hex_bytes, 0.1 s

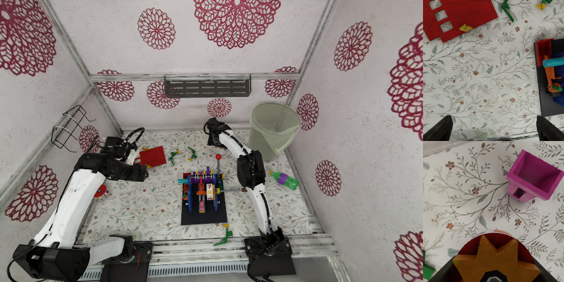R 46 787 657, 5 89 45, 97 6 -22, 71. L -323 644 362, 9 93 35, 99 -6 -10, 86. Camera 884, 0 76 65, 100 0 0

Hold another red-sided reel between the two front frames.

8057FE7548427D9817ADC81F88E7FA7B083D864193
